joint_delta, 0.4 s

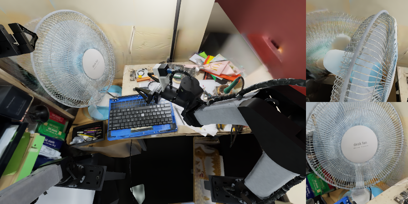R joints 39 111 48 67 -27 8, 344 64 187, 41 91 4, 91 -41 -12, 92. L joints 18 64 80 -43 5 1, 323 403 382, 87 20 -45, 23 -97 2, 93. Camera 22 -11 588, 50 7 -86, 8 -100 -4

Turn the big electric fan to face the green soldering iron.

R500500500500500500501 L499500497504504505499
